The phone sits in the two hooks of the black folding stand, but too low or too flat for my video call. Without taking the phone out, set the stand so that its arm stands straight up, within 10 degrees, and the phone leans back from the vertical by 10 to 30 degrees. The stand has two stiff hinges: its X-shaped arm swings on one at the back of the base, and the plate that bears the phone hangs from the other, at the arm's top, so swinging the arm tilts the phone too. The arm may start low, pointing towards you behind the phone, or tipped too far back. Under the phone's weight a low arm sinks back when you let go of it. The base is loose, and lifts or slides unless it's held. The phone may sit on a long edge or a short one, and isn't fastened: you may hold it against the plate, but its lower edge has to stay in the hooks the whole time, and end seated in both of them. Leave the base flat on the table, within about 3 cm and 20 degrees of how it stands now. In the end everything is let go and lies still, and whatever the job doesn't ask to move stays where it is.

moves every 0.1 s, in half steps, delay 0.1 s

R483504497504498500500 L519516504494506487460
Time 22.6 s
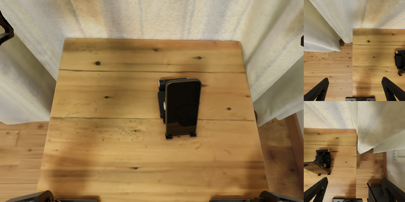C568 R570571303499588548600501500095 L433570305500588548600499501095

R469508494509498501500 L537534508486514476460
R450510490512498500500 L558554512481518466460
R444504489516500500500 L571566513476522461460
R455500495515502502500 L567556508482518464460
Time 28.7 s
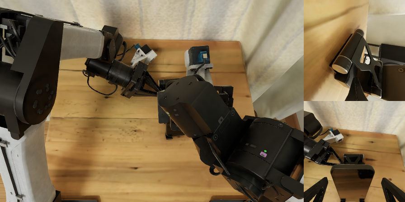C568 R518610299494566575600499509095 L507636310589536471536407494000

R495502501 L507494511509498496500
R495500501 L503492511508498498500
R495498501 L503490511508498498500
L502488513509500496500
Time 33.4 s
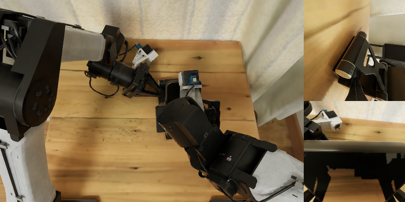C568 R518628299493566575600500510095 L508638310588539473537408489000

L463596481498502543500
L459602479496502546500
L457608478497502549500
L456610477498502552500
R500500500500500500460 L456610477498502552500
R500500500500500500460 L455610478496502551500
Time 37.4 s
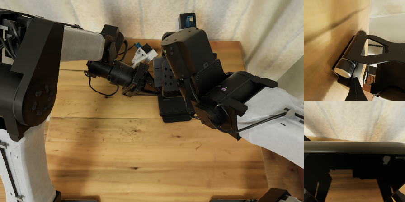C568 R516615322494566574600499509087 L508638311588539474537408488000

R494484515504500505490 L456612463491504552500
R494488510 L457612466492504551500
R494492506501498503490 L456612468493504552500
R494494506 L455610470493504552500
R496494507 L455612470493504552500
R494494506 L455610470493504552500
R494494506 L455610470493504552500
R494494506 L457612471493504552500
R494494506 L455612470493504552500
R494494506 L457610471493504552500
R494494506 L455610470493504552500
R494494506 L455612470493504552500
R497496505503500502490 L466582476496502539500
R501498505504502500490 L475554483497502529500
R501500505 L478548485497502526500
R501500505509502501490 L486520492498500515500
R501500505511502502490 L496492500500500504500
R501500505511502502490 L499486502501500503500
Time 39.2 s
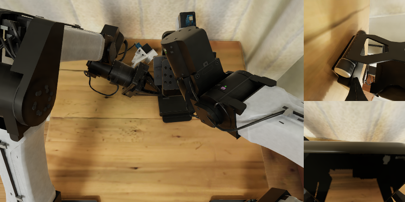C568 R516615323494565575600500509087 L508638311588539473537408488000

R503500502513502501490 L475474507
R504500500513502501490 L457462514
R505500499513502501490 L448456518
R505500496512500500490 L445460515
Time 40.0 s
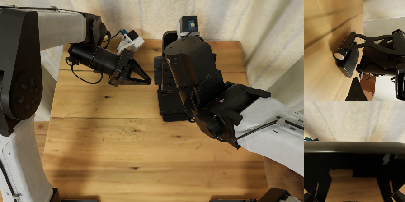C568 R516615325493557582600500508087 L498630315589538475536408487000

R505502491 L477492496499504506500
R507502492 L477496496497504505500
R506502494503502499490 L477496496497502505500
R506502494 L479500497496502507500
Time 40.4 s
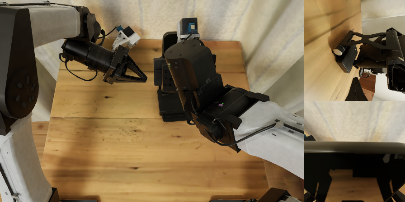C568 R516615324493555583600500508087 L496627316589538475536408486000

R505502496507500500490 L483506493494502506500
R505502496510500499490 L488508493496504507500
R504502498508500498490 L492510493496504507500
R503502502 L492512493496502507500
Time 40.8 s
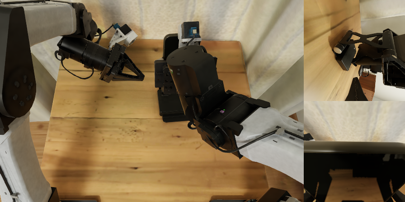C568 R516615323493552585600501508087 L494626316589538475535408486000

R502502504 L492514493494502506500
R503504502 L492514493494502506500
R503504502 L494512494494502506500
R503502502 L495508497
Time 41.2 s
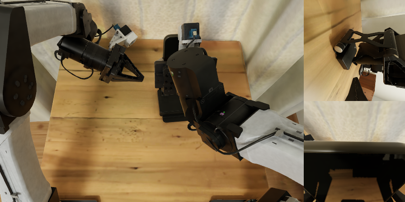C568 R516615323492551586600501508087 L494626315588539474537408486000

R503502502 L498504499
R503502502
R503502502
hold
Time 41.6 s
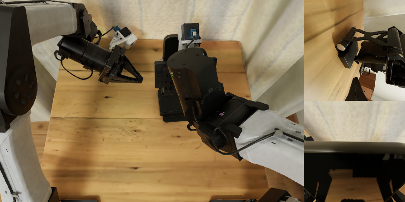C568 R516615323493550586600500508087 L493627315587540473538408487000

hold
hold
R498502499500500500514
R497500498499498502508
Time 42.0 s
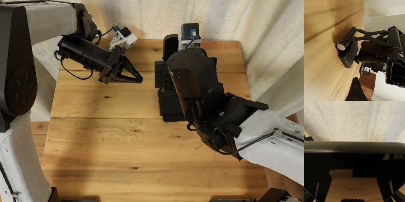C568 R516615324493550586600500508087 L493627315587540473538408487000

R498500499499500502507
R497496498
R493480500
R493468500
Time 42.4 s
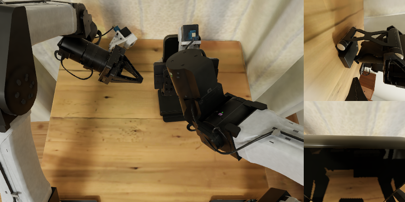C568 R517616323495551586600498507094 L493627315587540473538408487000

R495444501
R493420500
R492394502503498506500
R492378502507498508500
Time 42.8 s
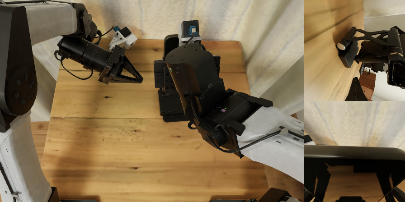C568 R517612323495553585600497507094 L493627315587540473538408487000

R493374500505496507500
R495378497501496505500
R498384480
R499392462
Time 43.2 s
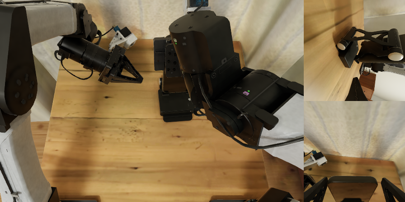C568 R516595325495551586600498507094 L493627315587540473538408487000

R501426462
R498454471500496504500
R497474485499498506500
R493478492500498507500
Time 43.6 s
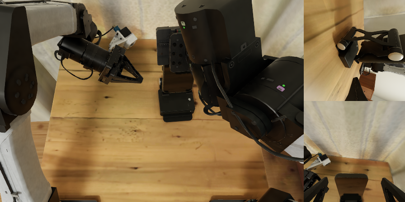C568 R517587321496552585600496508094 L493627315587540473538408487000

R490472494504498509500
R488468497505498512500
R488468497506498510500
R492474498506498510500
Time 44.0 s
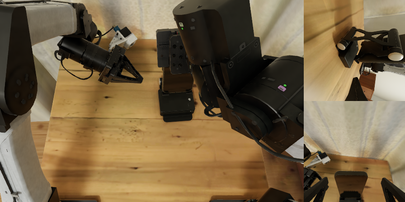C568 R517586320496553585600497507094 L493627315587540473538408487000

R495484497503496506500
R497494498
R496500500
R496502502
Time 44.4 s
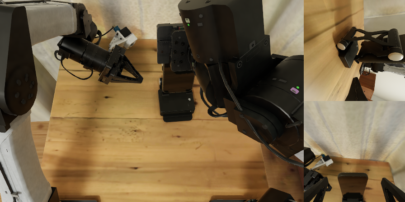C568 R517583320493551586600500508094 L493627315587540473538408487000

hold
hold
hold
hold
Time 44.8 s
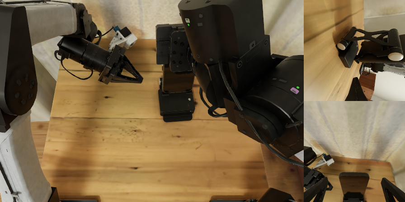C568 R516583319492551586600500509094 L493627315587540473538408487000

hold
hold
hold
hold
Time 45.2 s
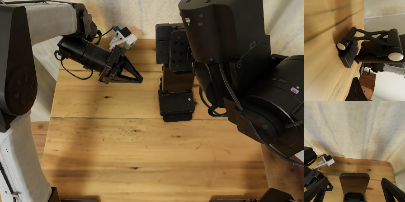C568 R516583320492551586600501509094 L493627315587540473538408487000

hold
hold
hold
hold
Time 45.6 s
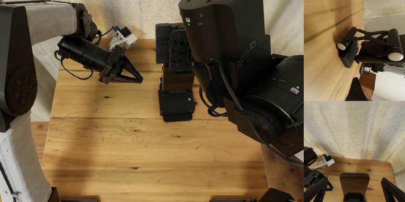C568 R516583320492550586600501509094 L493627315587540473538409487000

hold
hold
hold
hold
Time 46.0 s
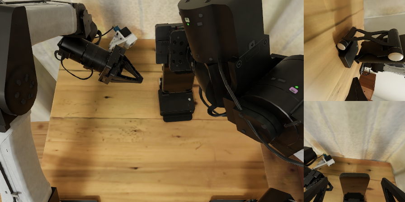C568 R516583320492551586600500509094 L493627315587540473538408487000

done
